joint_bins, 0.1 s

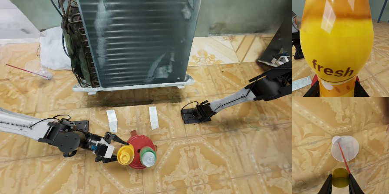R joints -73 102 103 -75 3 -65, 105 -765 212, 4 -29 -96, -16 -95 28, 28. L joints -113 57 24 23 0 -1, -138 66 219, -39 -91 -17, -92 39 2, 52. Camera -82 7 696, 32 -11 -94, -12 -99 7

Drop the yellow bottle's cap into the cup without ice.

127 129 129 130 127 130 0 128 128 128 128 128 128 30
